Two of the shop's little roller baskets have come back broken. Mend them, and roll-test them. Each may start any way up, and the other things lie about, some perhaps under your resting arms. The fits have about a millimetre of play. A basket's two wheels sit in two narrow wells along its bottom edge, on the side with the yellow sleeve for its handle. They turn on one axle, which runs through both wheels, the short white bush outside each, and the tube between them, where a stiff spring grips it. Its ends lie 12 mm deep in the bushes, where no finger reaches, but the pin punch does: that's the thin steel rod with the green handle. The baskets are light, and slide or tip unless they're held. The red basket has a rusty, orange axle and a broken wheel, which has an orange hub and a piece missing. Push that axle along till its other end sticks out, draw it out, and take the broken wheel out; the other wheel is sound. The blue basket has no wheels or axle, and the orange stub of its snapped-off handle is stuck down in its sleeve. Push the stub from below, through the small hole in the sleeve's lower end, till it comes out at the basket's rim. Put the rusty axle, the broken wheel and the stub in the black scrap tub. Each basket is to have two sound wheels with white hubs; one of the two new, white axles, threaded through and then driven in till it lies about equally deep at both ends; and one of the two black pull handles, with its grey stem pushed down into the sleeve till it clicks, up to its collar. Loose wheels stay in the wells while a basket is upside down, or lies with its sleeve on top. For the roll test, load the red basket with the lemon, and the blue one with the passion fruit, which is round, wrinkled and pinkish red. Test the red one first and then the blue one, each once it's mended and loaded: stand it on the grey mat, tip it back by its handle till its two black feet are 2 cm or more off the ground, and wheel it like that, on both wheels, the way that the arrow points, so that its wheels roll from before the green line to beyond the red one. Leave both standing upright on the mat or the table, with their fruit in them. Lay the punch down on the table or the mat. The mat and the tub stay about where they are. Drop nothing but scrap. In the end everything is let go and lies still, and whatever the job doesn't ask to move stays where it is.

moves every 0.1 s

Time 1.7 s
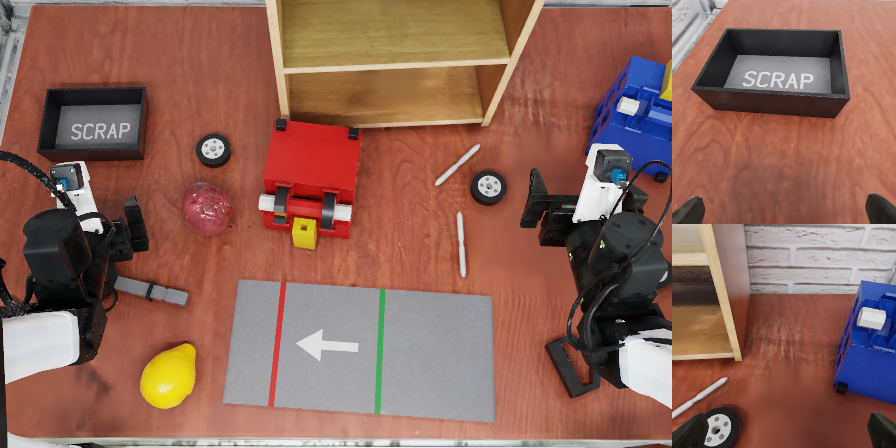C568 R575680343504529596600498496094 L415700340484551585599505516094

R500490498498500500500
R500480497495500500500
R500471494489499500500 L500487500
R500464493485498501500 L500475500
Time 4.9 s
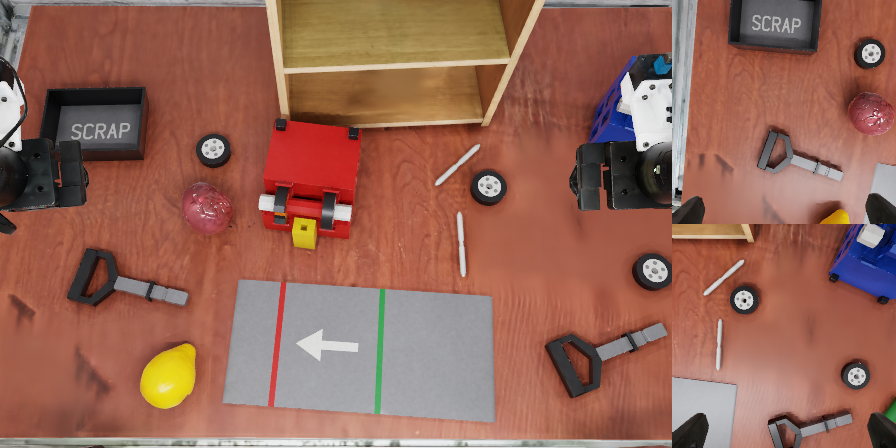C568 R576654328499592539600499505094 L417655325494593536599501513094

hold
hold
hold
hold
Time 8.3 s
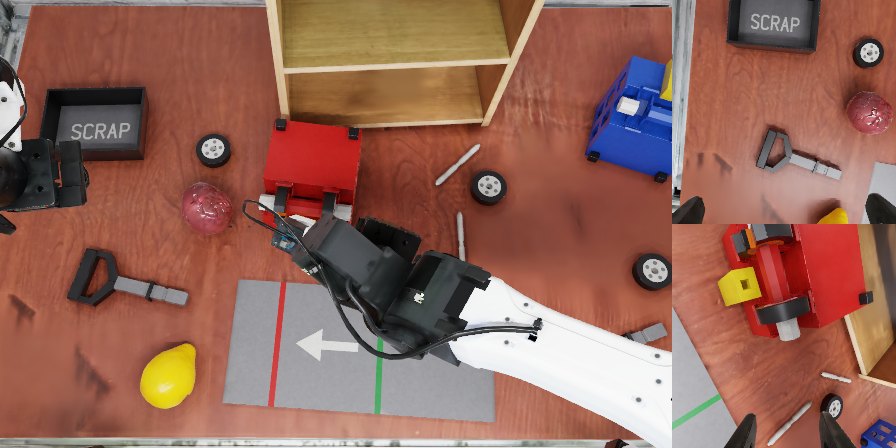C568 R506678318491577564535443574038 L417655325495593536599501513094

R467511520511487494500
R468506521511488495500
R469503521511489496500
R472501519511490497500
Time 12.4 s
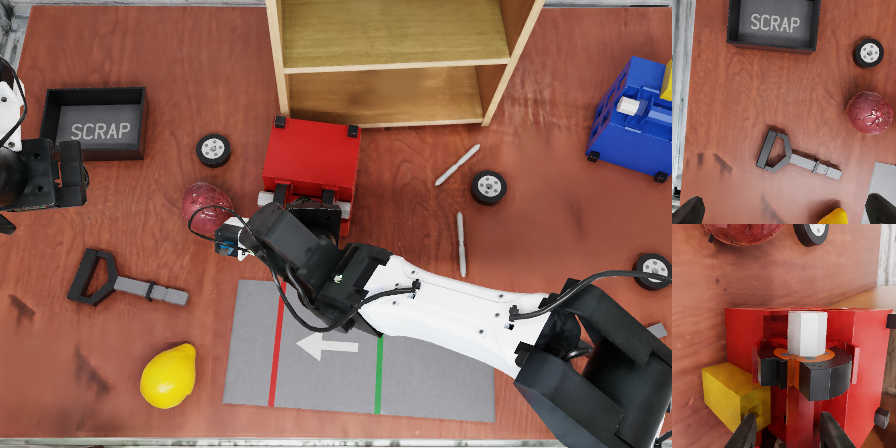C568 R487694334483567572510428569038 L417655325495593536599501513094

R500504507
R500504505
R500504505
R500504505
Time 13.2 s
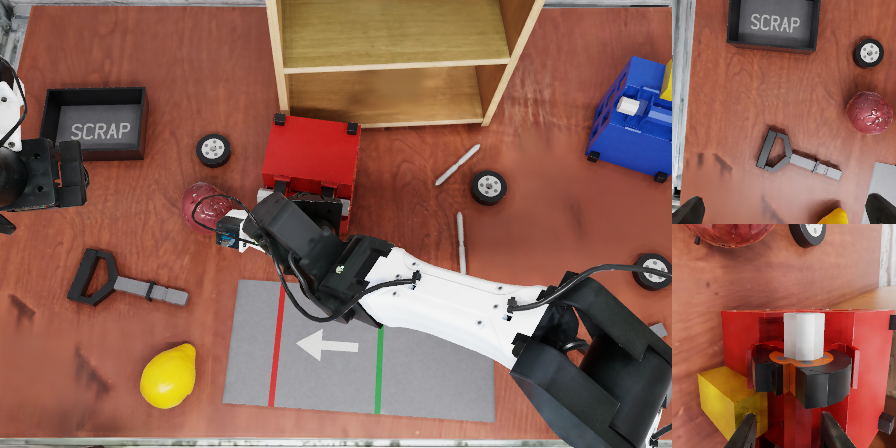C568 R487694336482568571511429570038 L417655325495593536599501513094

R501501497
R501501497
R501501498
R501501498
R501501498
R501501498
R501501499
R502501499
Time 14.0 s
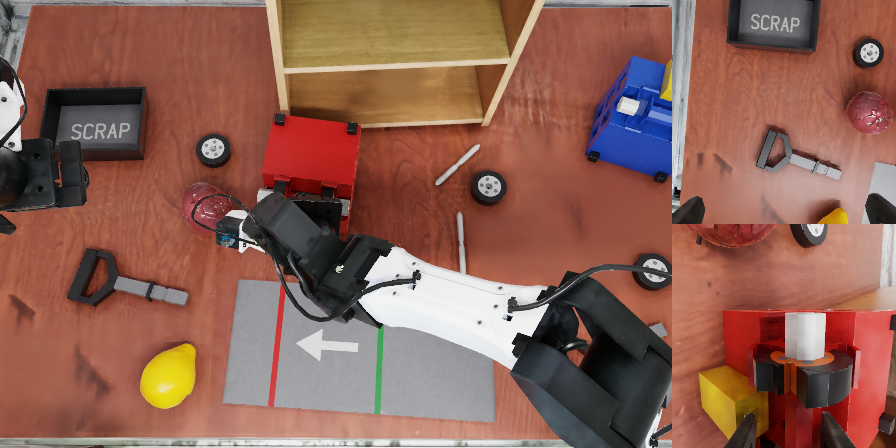C568 R487694336482568571511430570038 L417655325495593536599501513094

R502501499500500499462
R502501499500500499462
R502507495497499499481
R501506495498499499480
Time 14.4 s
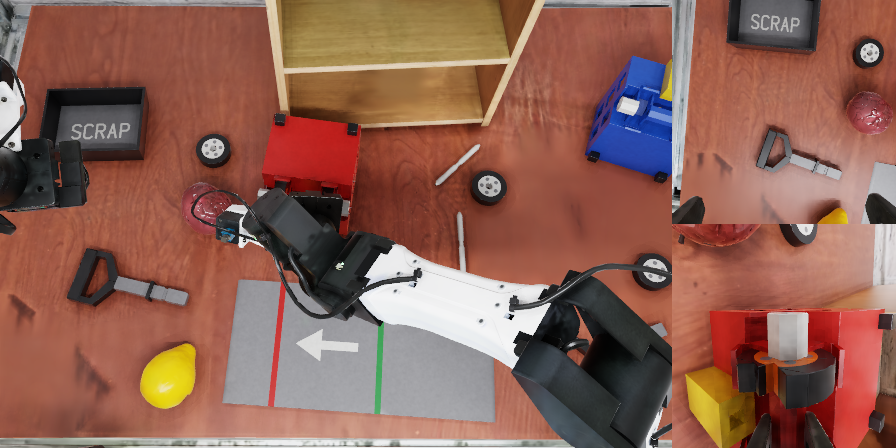C568 R487693337483567573512428569020 L417655325495593536599501513094

R502506495498500499480
R502493496
R502481496
R504460493493501502490
R506441490489502504490
R508427488485504509490
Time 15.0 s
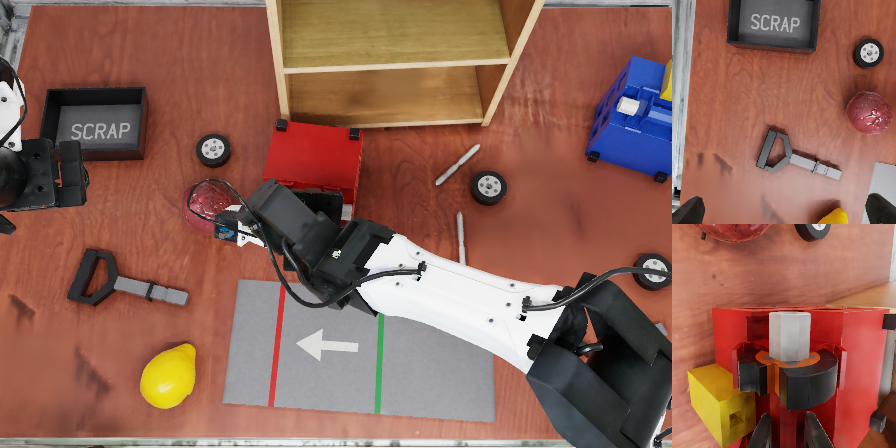C568 R488690333485576564510437577020 L417655325495593536599501513094

R509419488484506512490
R507429496492506513490
R507427500494508515490
R506425501494509517490
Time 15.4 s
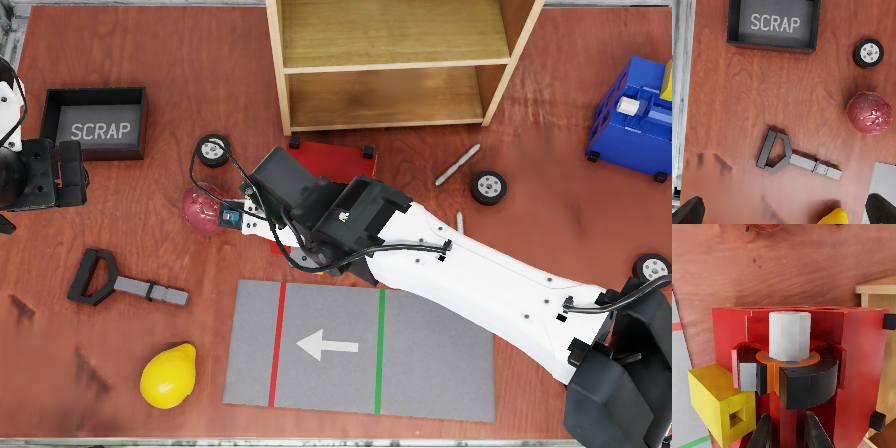C568 R492682327487589544514458589020 L417655325495593536599501513094

R500429506500508517490
R499429507500508518490
R501435503496508518490
R503433501493509519490
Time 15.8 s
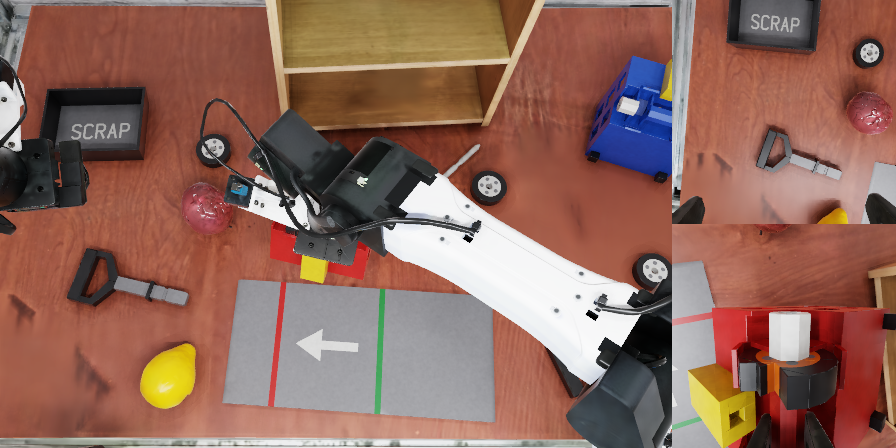C568 R494672324484594531524473593020 L417655325495593536599501513094

R502435502492510520490
R503446499490509519490
R503455495488508518490
R503464495486508517490
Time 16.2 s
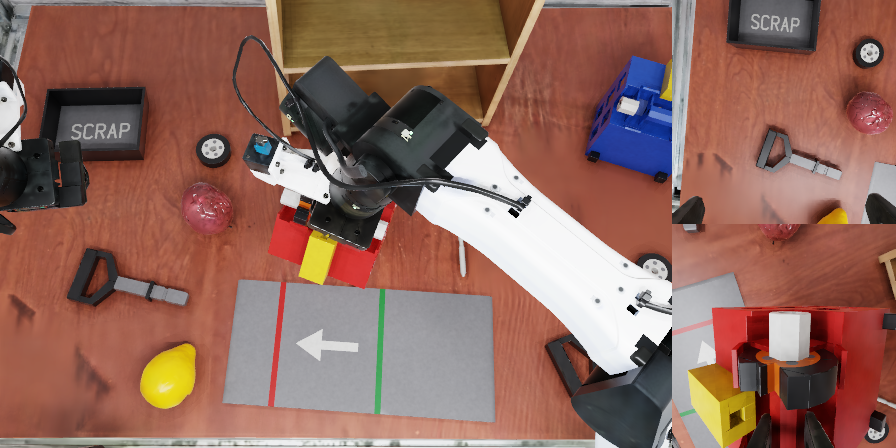C568 R498663321476596516537494593020 L417655325495593536599501513094

R501468495486508517490
R499473495486508517490
R498477495486507518490
R498481494486507519490
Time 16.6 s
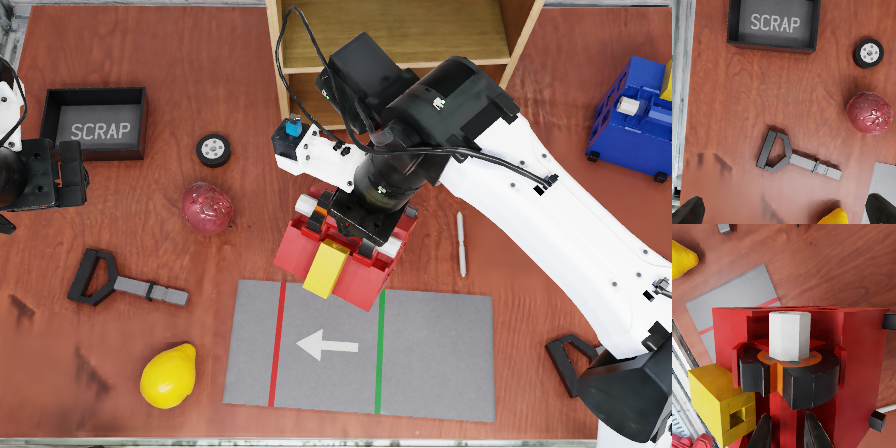C568 R502661317469595497546518587020 L417655325495593536599501513094

R498484494486507519490
R499490492486506519490
R498487491487506520490
R497488491488506522490
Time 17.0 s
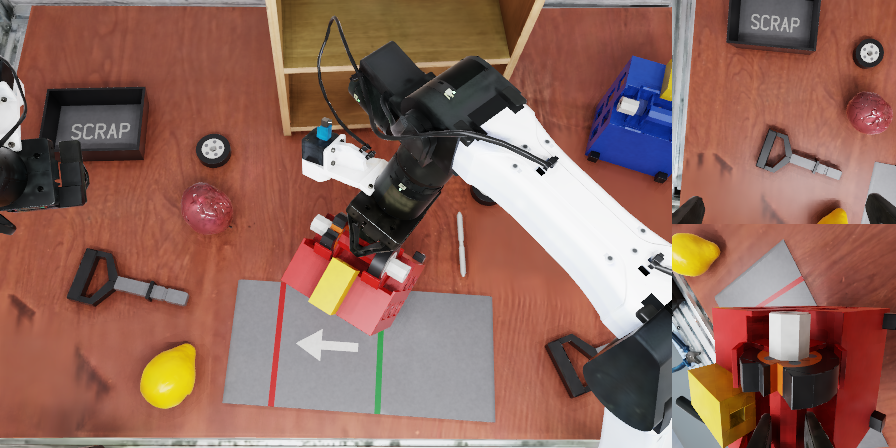C568 R505669312462590477553542574020 L417655325495593536599501513094

R496486491489507523490
R495486493492506523490
R493485496495505522490
R490484500499503521490
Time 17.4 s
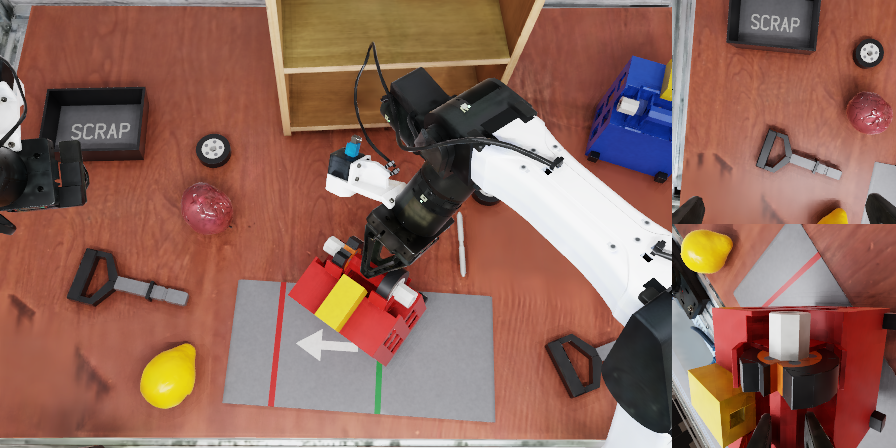C568 R508676308453581465555558560020 L417655325495593536599501513094

R490482502501503519490
R489477504504502518490
R490477504505501516490
R491478504505501515490
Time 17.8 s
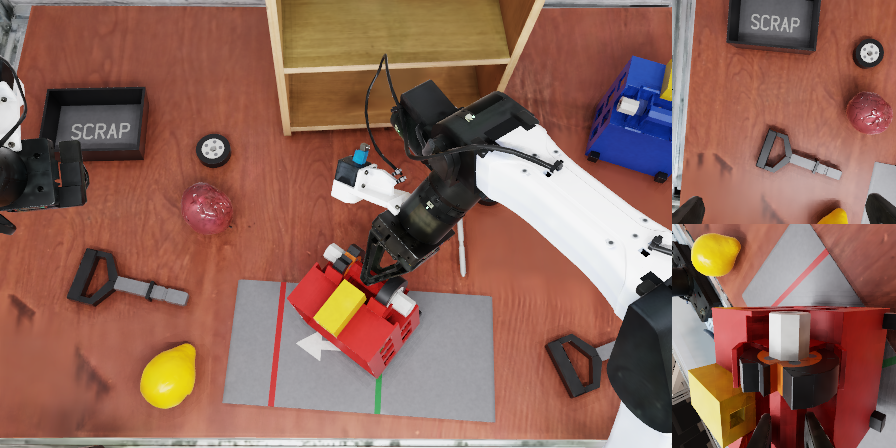C568 R508678307447576462553565554020 L417655325495593536599501513094

R492479504504501514490
R493481504504501513490
R494482504504501513490
R494484503504501512490
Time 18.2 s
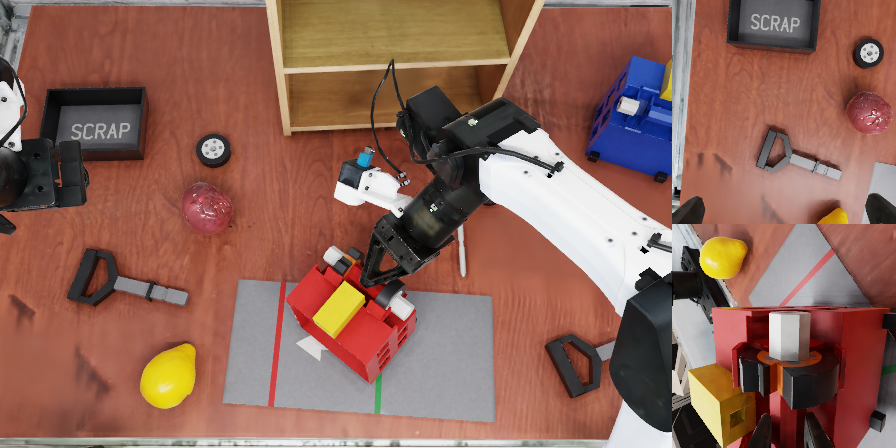C568 R508680306443572460552569551020 L417655325495593536599501513094

R494482504505500511490
R494481505506500509490
R495480506507500509490
R494480505507499509490
R494480505507499509490
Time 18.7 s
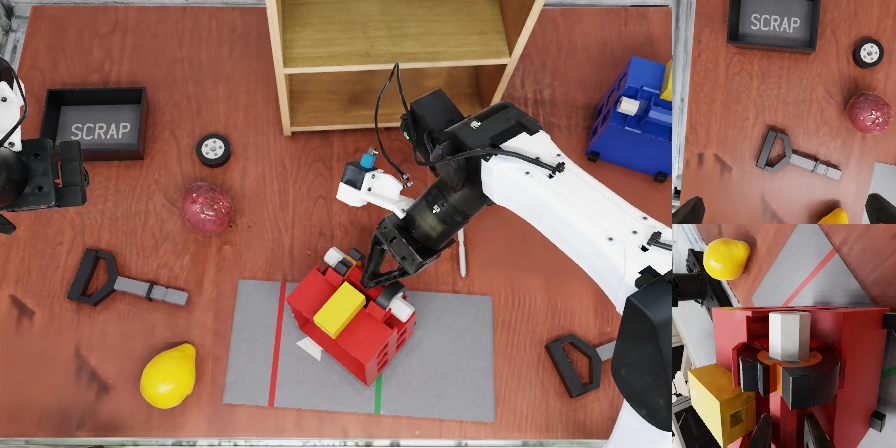C568 R508680306442571460551570549020 L417655325495593536599501513094

R494480505507499508490
R495480505507499508490
R495482503506499507490
R495486503504499506490
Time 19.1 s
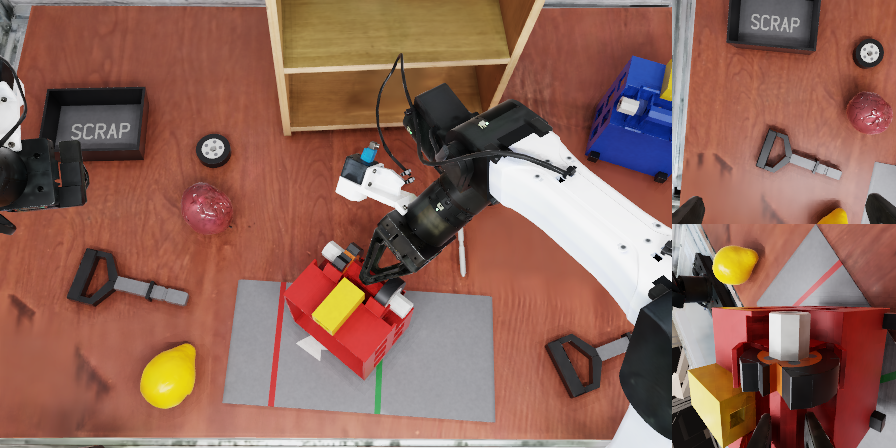C568 R508676307439570463548570553020 L417655325495593536599501513094

R496492502502500504490
R498497502
R499499503
R499499502
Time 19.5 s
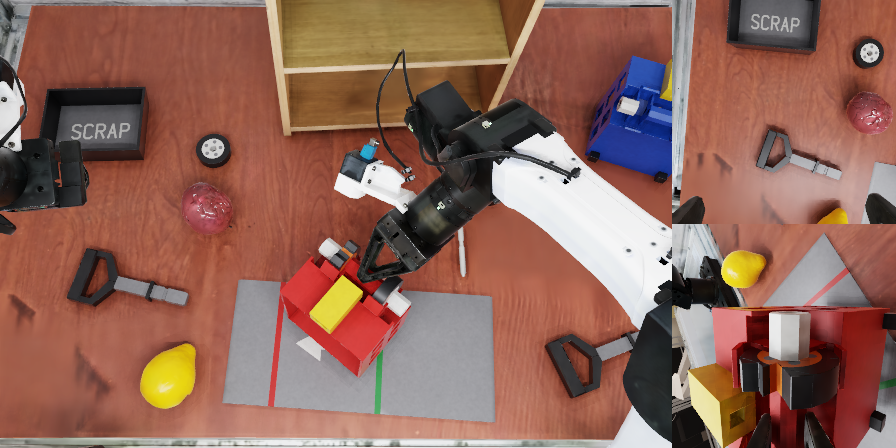C568 R507675307437569464546571554020 L417655325495593536599501513094

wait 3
R500505502
R499511502500500500490
R500515502
R500518500
R501521498497499499490
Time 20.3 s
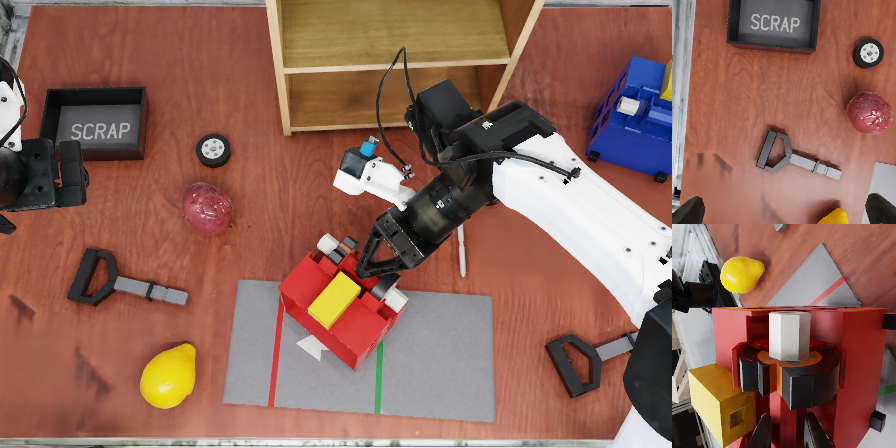C568 R506676308436569465545570556020 L417655325495593536599501513094

R502519497496499499490
R502520497496499499490
R502523497496499498490
R502526496495499497490
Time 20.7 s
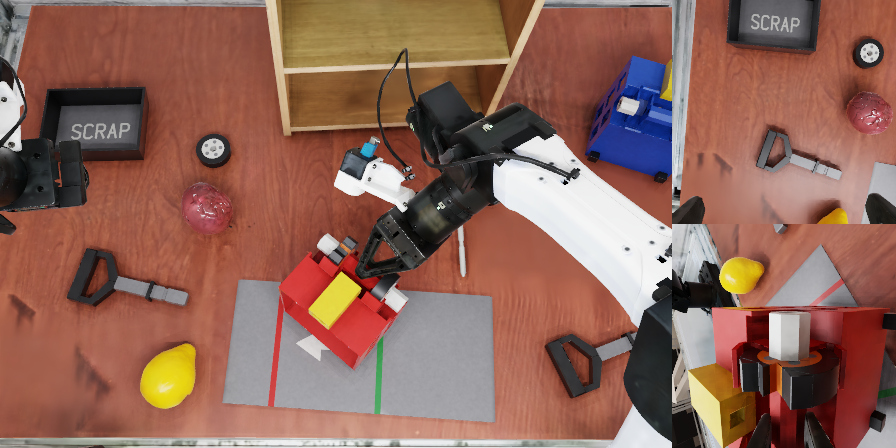C568 R506677309435568466544570556020 L417655325495593536599501513094

R501526496495499497490
R502524496495499497490
R502522496495499497490
R502520495495499497490
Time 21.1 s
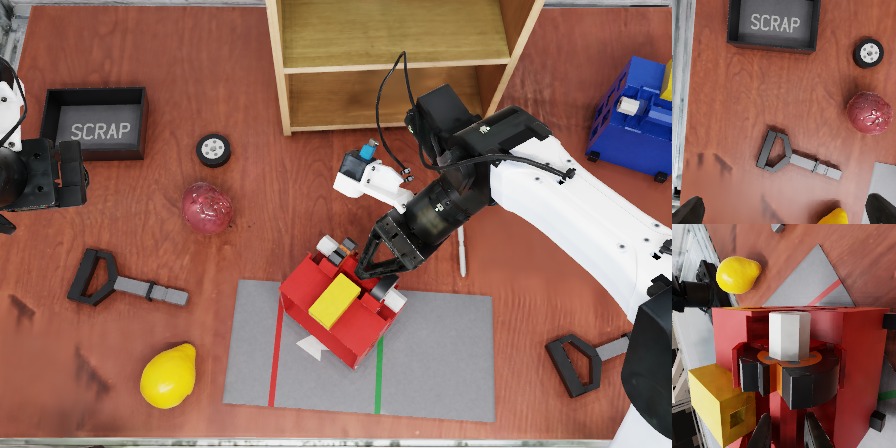C568 R506678309435568466543570557020 L417655325495593536599501513094

R502520495495499497490
R502520495495500497490
R502520495494500497490
R502517495495500497490
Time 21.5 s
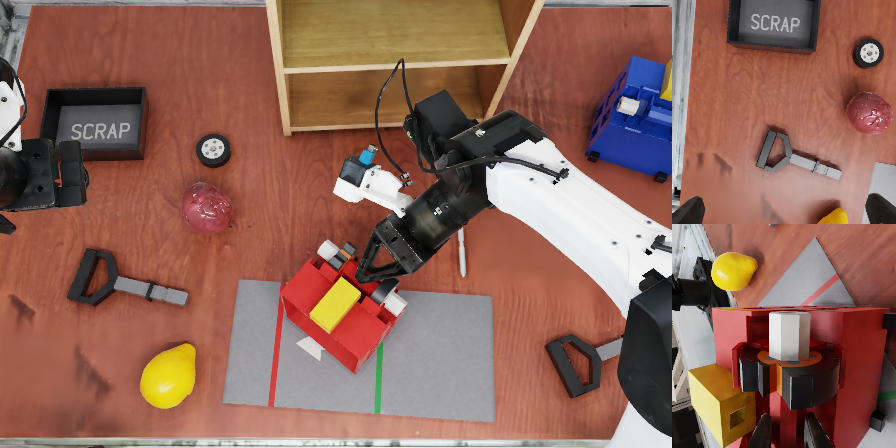C568 R506681308436567464544571555020 L417655325495593536599501513094

R501509497497500498490
R502508498
R502507498
R502507498
R502507499
R502507499
R502507498
R502507499
R502507499
R502507499
R502507499
R502506499
R502506499
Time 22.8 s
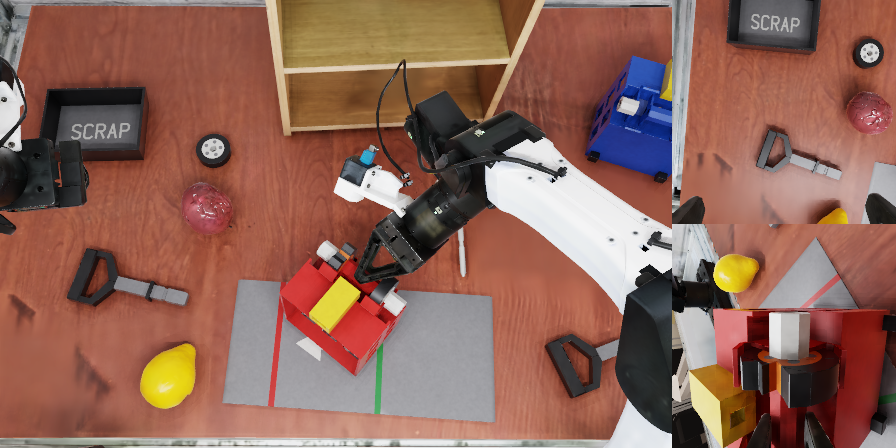C568 R506681308435566463543572554020 L417655325495593536599501513094

R502506499
R503506499
R503506499
R503506499500499497490
R502503499500500498490
R501500500499500500490
R501501500499500500519
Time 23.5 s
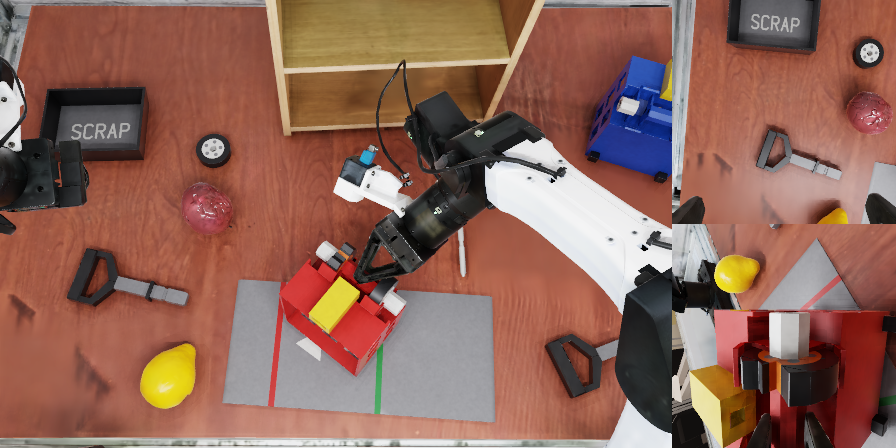C568 R506681308434566463543573554020 L417655325495593536599501513094

R501501499499500500519
R501500499500500499516
R500494502
R501494502
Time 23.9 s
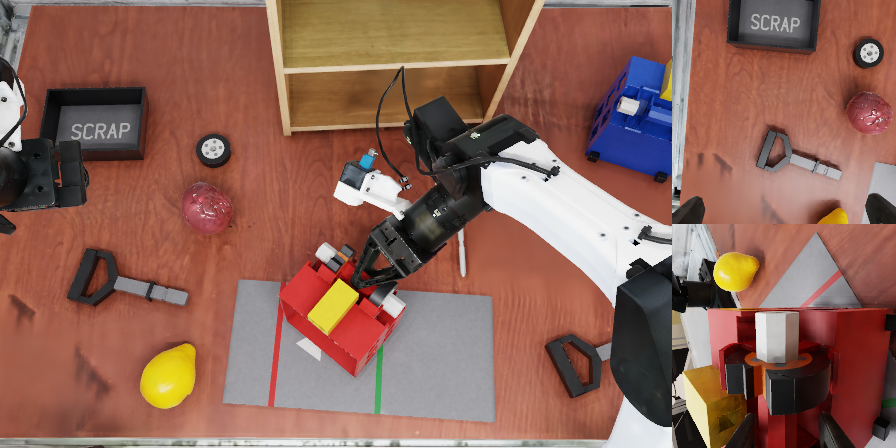C568 R506683308434565461543574551037 L417655325495593536599501513094

R501494502
R501494502
R501494502
R501494502
R501494502
R507488505
R513481508
R524474511503501500500
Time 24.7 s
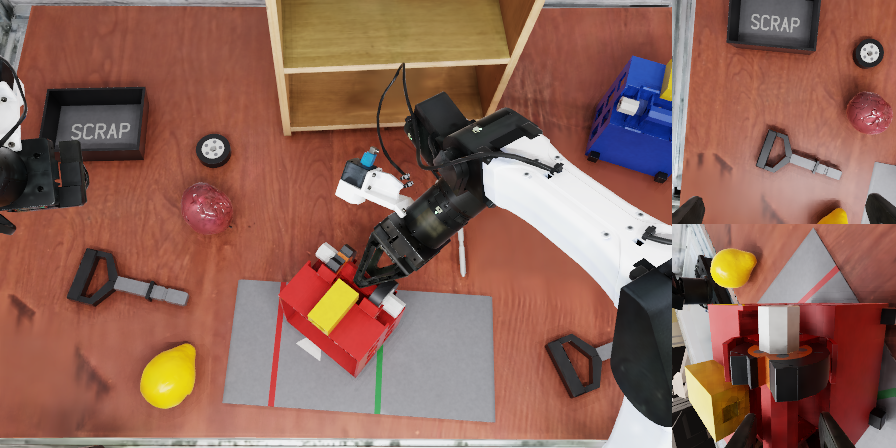C568 R508681309436567461545573552037 L417655325495593536599501513094

R532469514503503500500
R533471512503504500500
R536475504506507498500
R538479498508511496500
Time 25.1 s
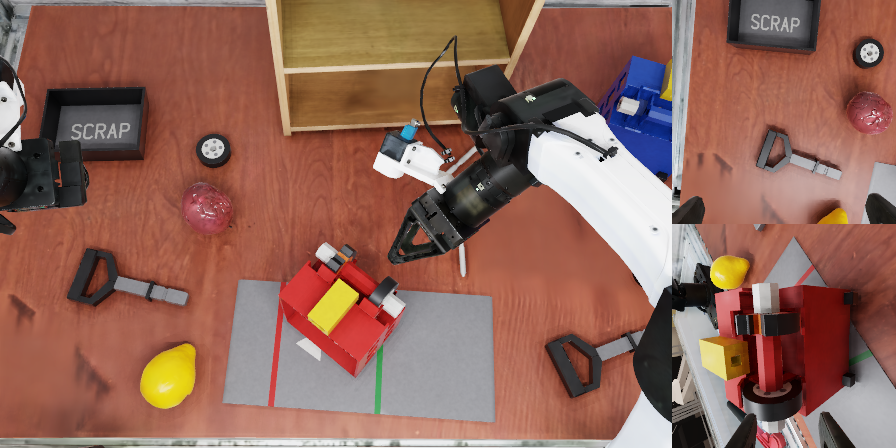C568 R518674313436570468550569552037 L417655325495593536599501513094

R532485495507510496500
R535491497507513495500
R537497500507516494500
R532502500505514494500
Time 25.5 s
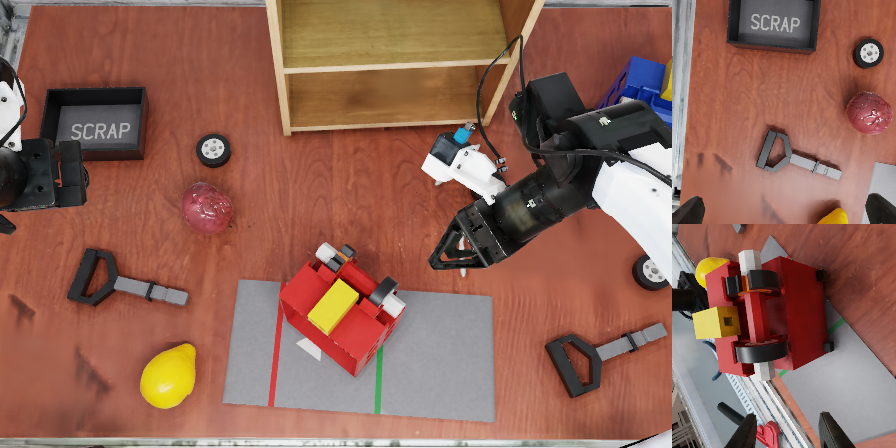C568 R528670310437575480559563551037 L417655325495593536599501513094

R534500503507515494508
R536501503509516494508
R531504502507514495500
R535504503508516494500
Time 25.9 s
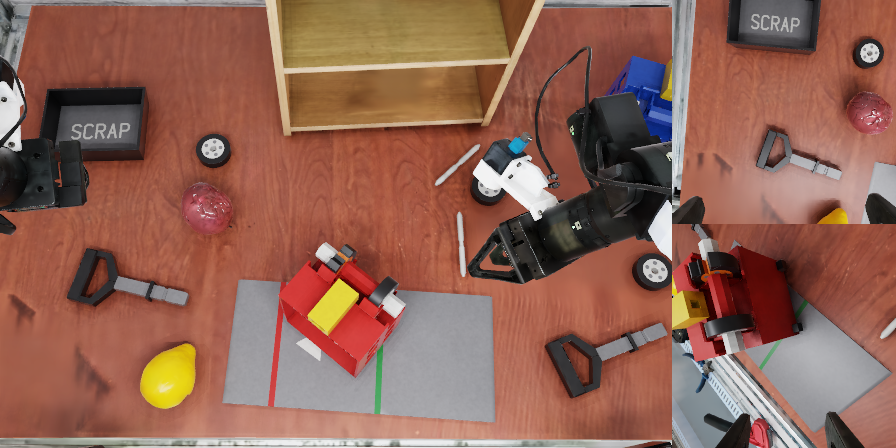C568 R541669308441581496571554545045 L417655325495593536599501513094

R537504505509516493500
R532506505507514494500
R535506505508515494500
R537507505510516494500
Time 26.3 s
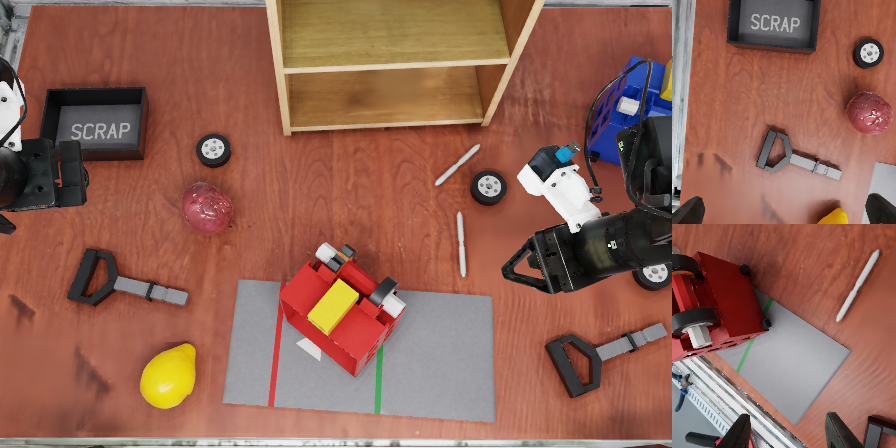C568 R552670307448585510581545537045 L417655325495593536599501513094

R532508505508514495500
R534507505509515494500 L509495497501502500500
R537508507510515493500 L518490493503505499500
R533509506509514494500 L518488492503505499500
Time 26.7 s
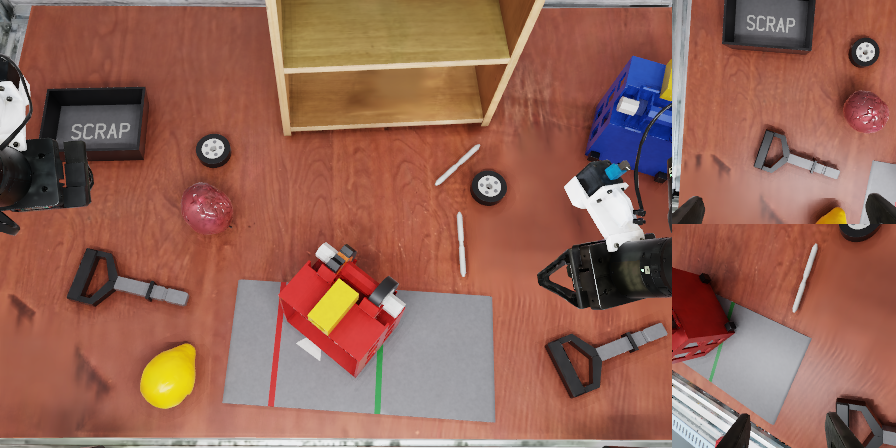C568 R564672306457587523589537527045 L419654325496593537599500510094

R532508507509513494500 L526484486505507499500
R531508508510512494500 L533483482506509498500
R534510507510513494500 L540482479507511497500
R526507508508509495500 L528490482504508497500
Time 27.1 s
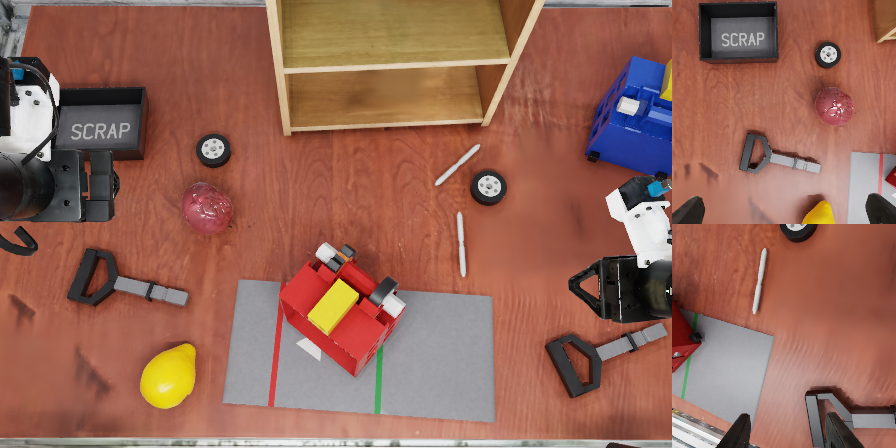C568 R573675305466588534594530515045 L429648322501589545600500499094

R526506508509508494500 L528496482503507497460
R529508509510509494500 L533501482503508497460
R535511506511512493500 L542501480505512497478
R526506508509508494500 L529497487506507497500
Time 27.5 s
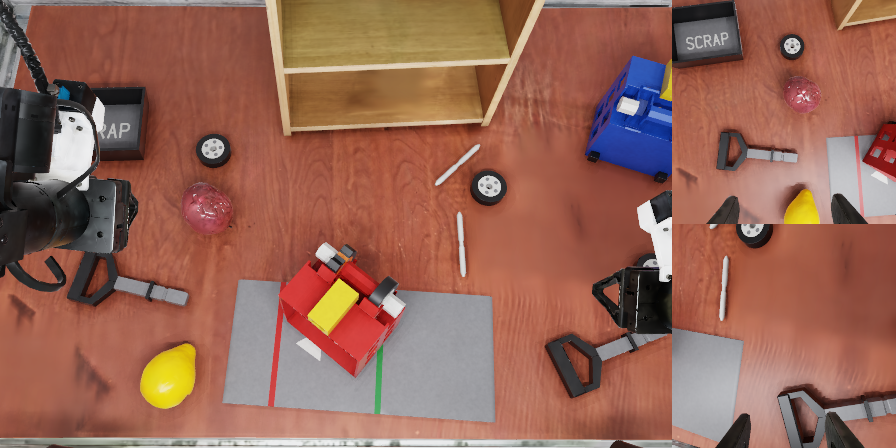C568 R581678303475588541597524506045 L440647315509588547599497487054

R527506509510508494500 L527497489508506497500
R531508510510509493500 L531500490508507497500
R537512507511512492500 L540503486509510497500
R528506509510508493500 L527499492508506497500
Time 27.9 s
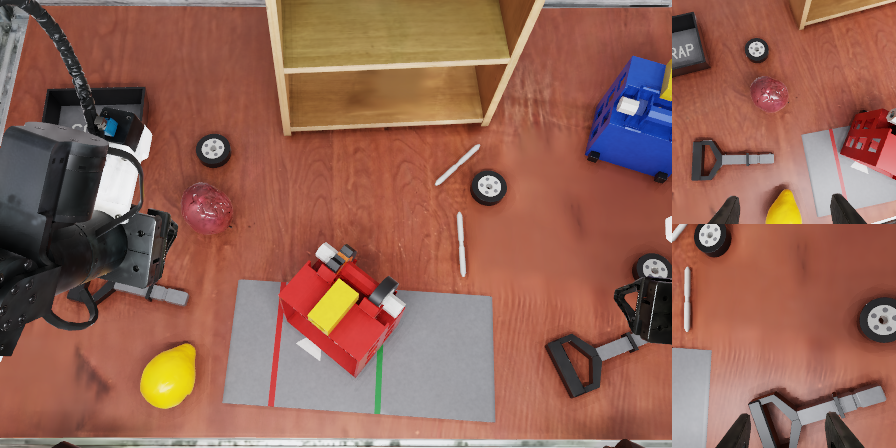C568 R590681302485587547598519496045 L451648310517585551597496475053

R529506510511507493500 L526500494508505497500
R532507510511508492500 L529503494509506497500
R538511508512511491500 L538508490510509497500
R528506509510507492500 L527504494508505497500
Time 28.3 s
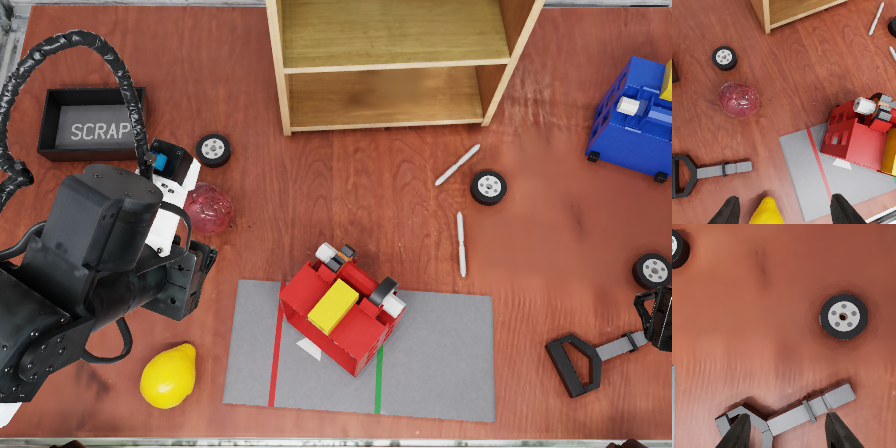C568 R598685301494585553598515487045 L462651305524582553593496464053

R531505510511508491500 L525502497509504496500
R535506510512509491500 L528504497510504496500
R541511507512512490500 L536510491511508496500
R532506509511508491500 L527506495509505496500
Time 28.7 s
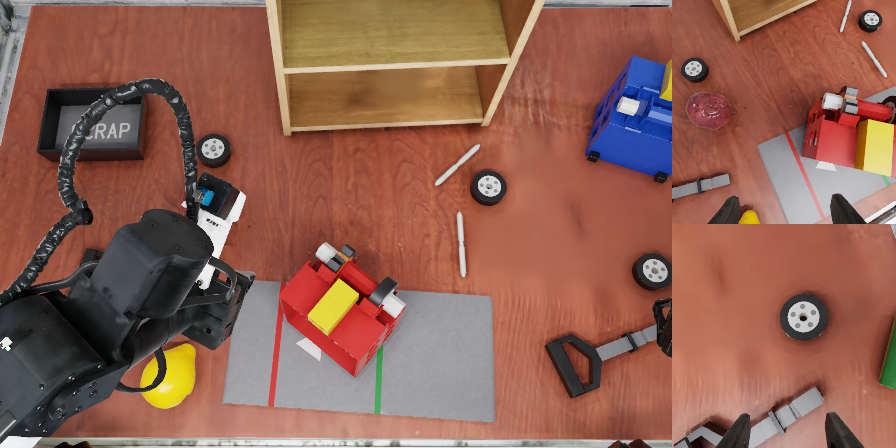C568 R606690300505582557597511477045 L471655301530578554589498454053

R532504511512508490500 L526505498510504495500
R537506510512509489500 L529506498510504495500
R543512507512512489500 L536512492511507495500
R534507508510508490500 L526507496509504495500
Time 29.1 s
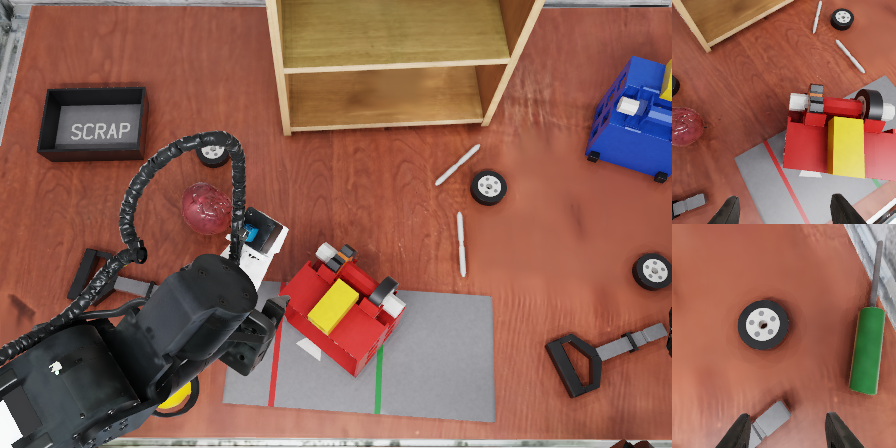C568 R613696300515579560594507467045 L480660297536575556584500445053

R535506509511508489500 L524508499509503494500
R536505510512508488500 L524508500509502494500
R537508507511510489500 L526512497508504495500
R534506507511509490500 L524510498507504495500
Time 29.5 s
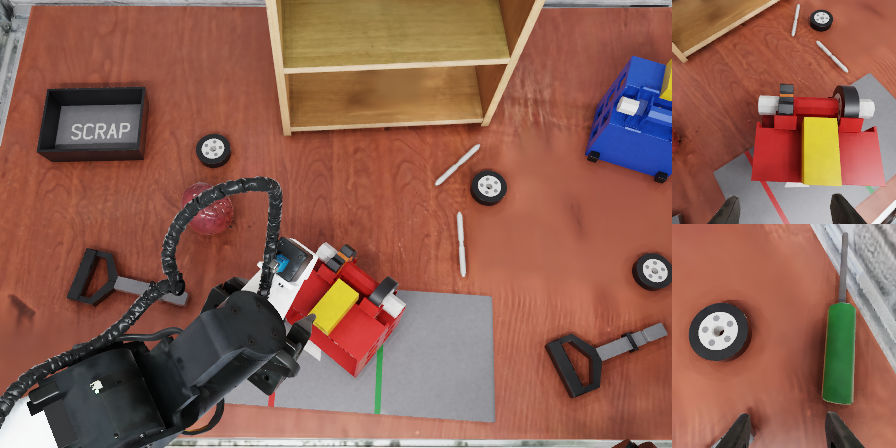C568 R620702299524576561592504460045 L487665295542571557580501440053

R530498509511507490500 L519506502507502495500
R528496509511506490500 L516504502506501495500
R524495508510505491500 L515504501506501496500
R522497507508505492500 L513504501505501497500
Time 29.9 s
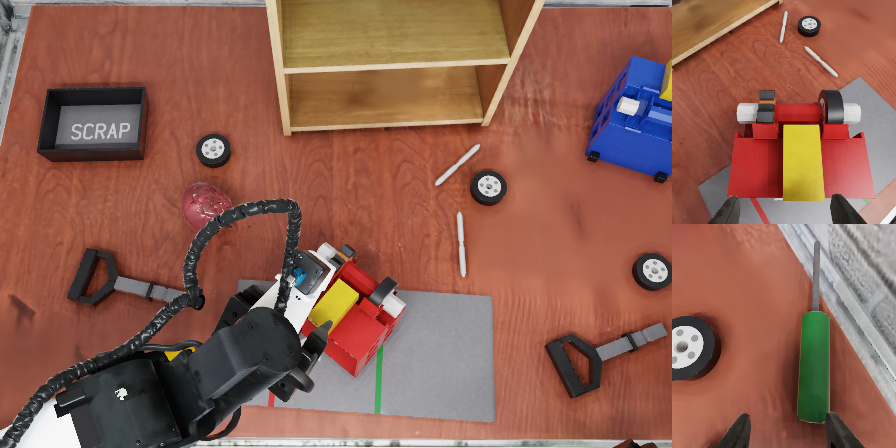C568 R625704300530572563590501456045 L491668294545568558578502438053

R519496506508505493500 L511505501504501497500
R518496505508505494500 L509504501504500497500
R518497504507505494500 L509504500504501498500
R517497504507505494500 L509505500504501498500
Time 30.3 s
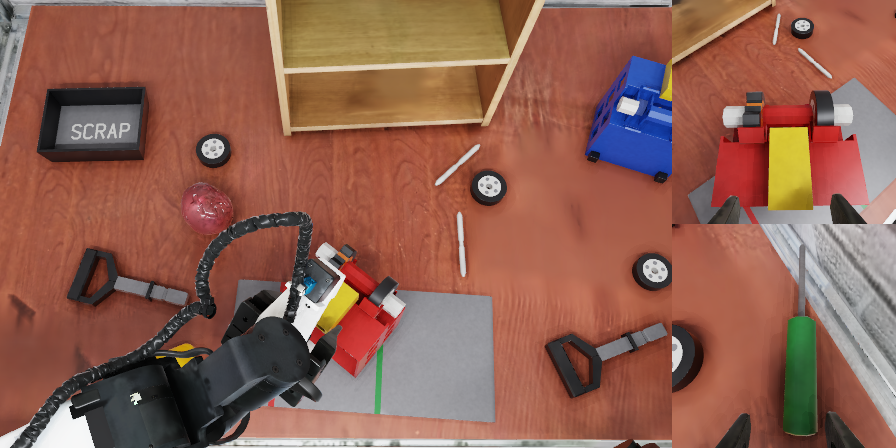C568 R628705300533570563588500453045 L494670293547566558577502436053

R515496504507504495500 L507504501503500498500
R513494504506504495500 L505502501503500499500
R511493504506503495500 L503500502503500499500
R509493504505502496500 L502499502
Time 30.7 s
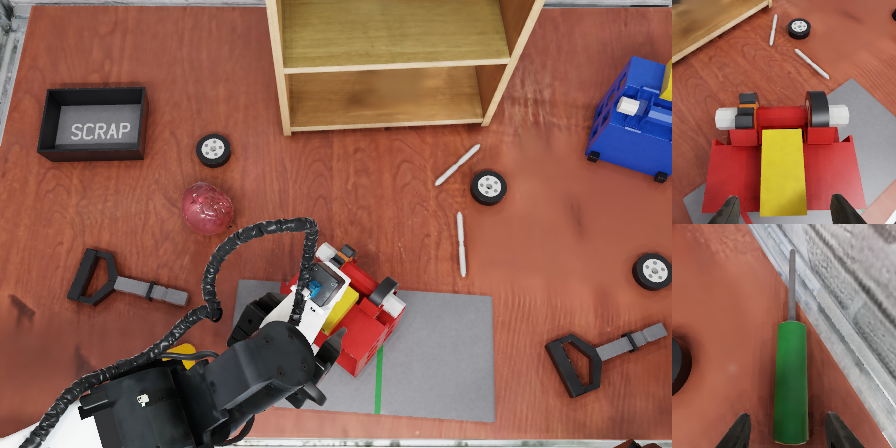C568 R630706300536568564588499452045 L495671293548566559577502436053

R508494503505502497500 L502499502
R507495503505502497500 L502500502
R506495503504502497500
R505495503504501497500
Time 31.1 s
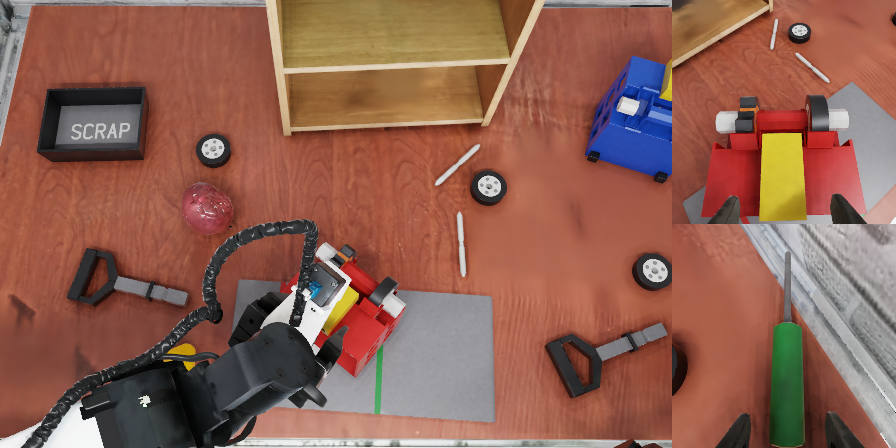C568 R630706300538567564587499450045 L495670294548564560577502436053

R505494504503500497500
R503496502
R501498501
hold
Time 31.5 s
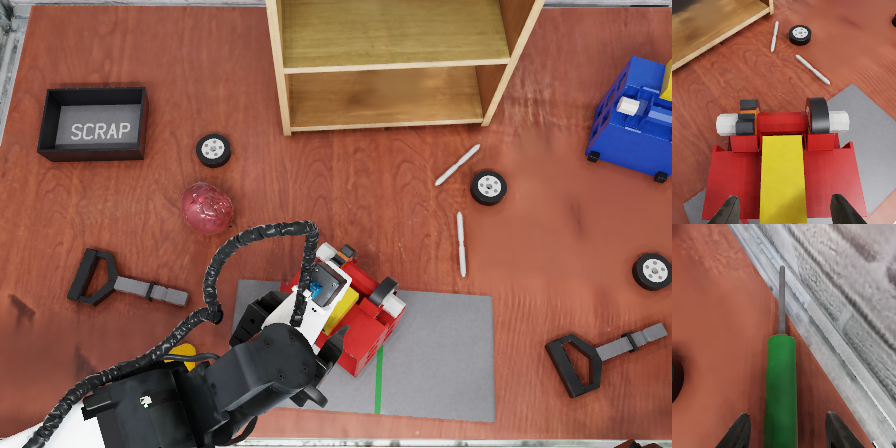C568 R632704301540564566586498450045 L495670294548564560577503436053

hold
R498500501
hold
R500504503
R501507507
R503510510 L498507500500500498500
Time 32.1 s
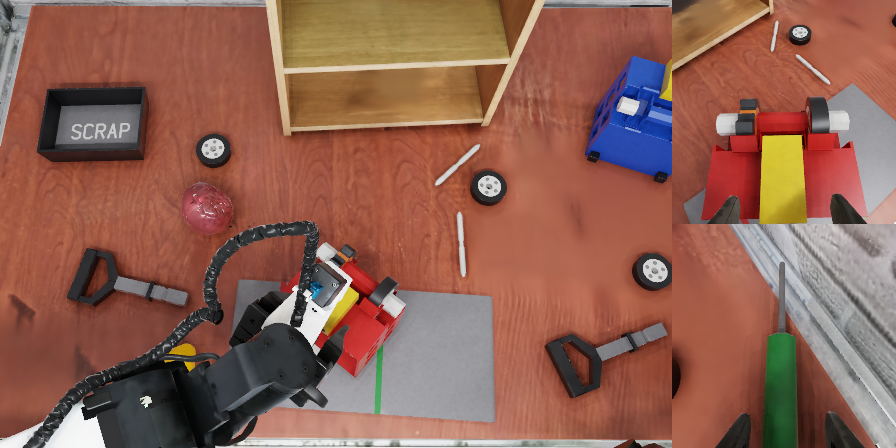C568 R632706301538565565587499450045 L495671294548564560577503436053

R505509512501501500500 L497513501501499496500
R507505514 L501515504501499496500
R510502513502502497500 L506505509502500495500
R511500512501502497500 L512496512502500494500
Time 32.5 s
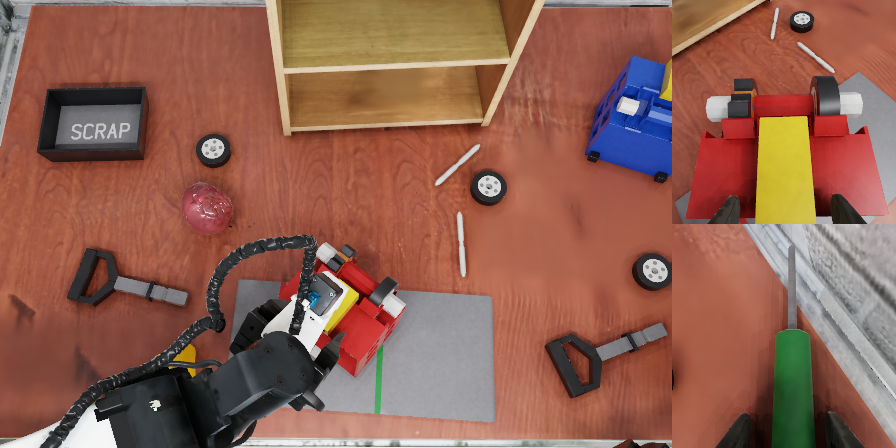C568 R632711303536567565587501450045 L495677294548564561577503436053

R511496510501502496500 L510496509501500495500
R510496510501502496500 L508499507500500497500
R509498510501502497500 L507499506500501497500
R509499510 L507501507
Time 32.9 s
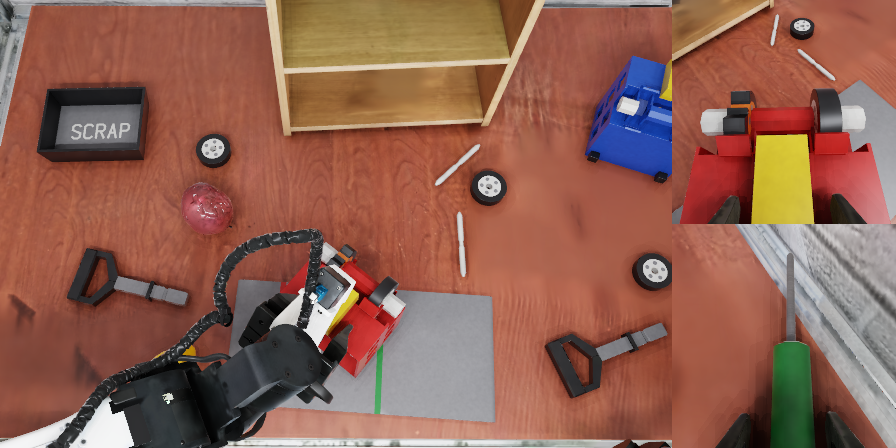C568 R633711305538565566586500450045 L497678296548563561577503436053

R509501510 L507501508
R508503509 L507502508
R507503507 L505501505
R504503504 L503501503
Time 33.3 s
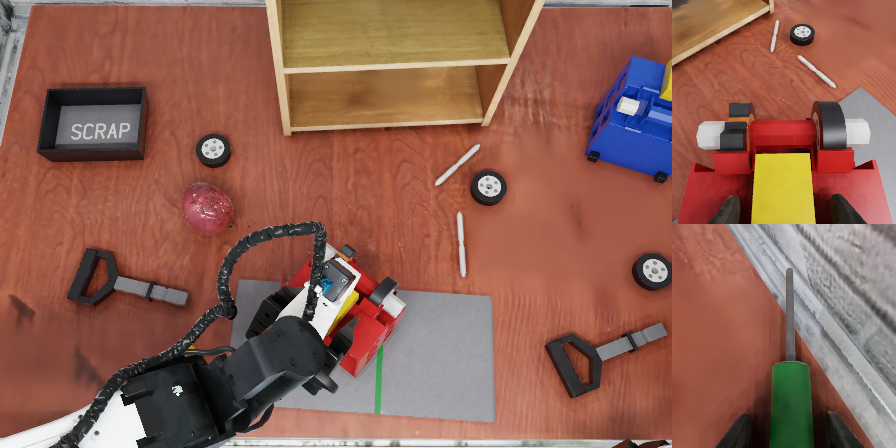C568 R634711308539563567587500450045 L498678298549561562577502437053

R503503502 L502501501
R502503501
R502503501
R502503501
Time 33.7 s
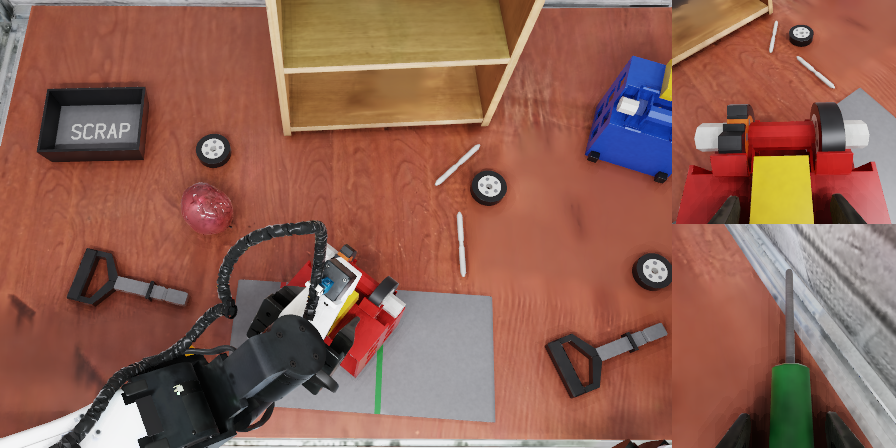C568 R634711308539563567586500450045 L499678298550561562577502436053

R502503501
R501503500
R500503499
R499503498
